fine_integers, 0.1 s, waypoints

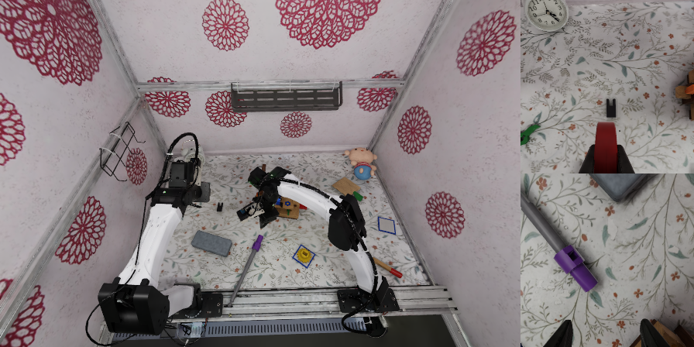R 272 67 118, -16 29 -94, 90 45 -1, 49. L 342 276 242, 66 -7 -75, -9 -100 1, 14. Camera -133 65 891, 64 -1 -77, -3 -100 -1
27203,6685,11844,-14955,-24069,-2410,4896,34244,27575,24187,28919,-1290,10962,1398

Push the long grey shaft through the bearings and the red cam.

25913,6334,9498,-12111,-26173,-1576,4802,34211,27636,24153,28928,-1197,10955,0
